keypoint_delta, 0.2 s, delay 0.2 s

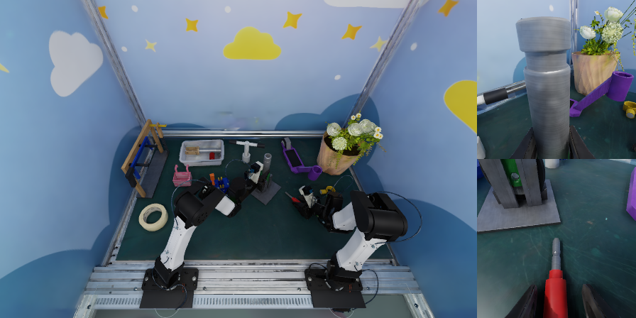R 290 852 467, -55 48 68, 78 0 63, 43. L 126 718 553, 68 -10 72, 73 1 -69, 31. Camera 870, 0 76 65, 100 0 0

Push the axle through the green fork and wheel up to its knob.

R499502498503500503497501497 L500500500492499507508499493
